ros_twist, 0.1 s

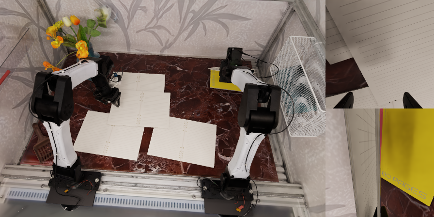R 549 -324 115, 71 -10 -69, -70 1 -72, 2. L 350 218 56, -7 -15 -99, -27 -95 16, 61. Camera -162 -43 860, 53 2 -85, 6 -100 2

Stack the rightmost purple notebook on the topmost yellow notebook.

right_twist: {linear: {x: 0.000, y: 0.000, z: 0.000}, angular: {x: -0.01, y: 0.02, z: -0.02}}
right_gripper: {position: 0.000}
left_twist: {linear: {x: 0.000, y: 0.000, z: 0.000}, angular: {x: 0.00, y: 0.00, z: 0.00}}
left_gripper: {position: 0.062}
